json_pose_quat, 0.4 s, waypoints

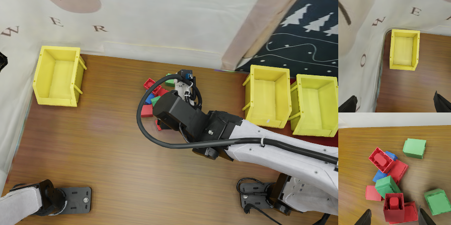R 243 -17 98, 55 28 -78, 6 -95 -30, 54. L 277 355 315, 47 1 -88, -1 -100 -2, 92. Camera 49 -2 728, 27 -2 -96, -2 -100 1
{"right": {"position": [0.243, -0.017, 0.098], "rotation": [0.156, -0.944, 0.017, -0.289], "gripper": 0.054}, "left": {"position": [0.277, 0.355, 0.315], "rotation": [0.007, -0.971, 0.008, -0.240], "gripper": 0.092}}

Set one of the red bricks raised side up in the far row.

{"right": {"position": [0.244, -0.016, 0.092], "rotation": [0.150, -0.945, 0.017, -0.292]}}
